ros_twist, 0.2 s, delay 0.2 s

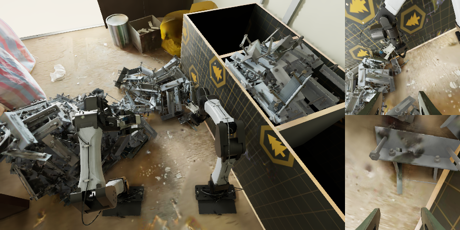R 374 -165 91, 17 11 -98, 62 -78 2, 54. L 217 117 339, 30 -86 -41, -90 -11 -42, 47. Camera -166 0 964, 56 -2 -83, -2 -100 1

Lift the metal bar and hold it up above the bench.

right_twist: {linear: {x: -0.001, y: 0.000, z: -0.005}, angular: {x: 0.00, y: 0.01, z: 0.03}}
right_gripper: {position: 0.053}
left_twist: {linear: {x: 0.000, y: 0.000, z: 0.000}, angular: {x: 0.00, y: 0.00, z: 0.00}}
left_gripper: {position: 0.047}
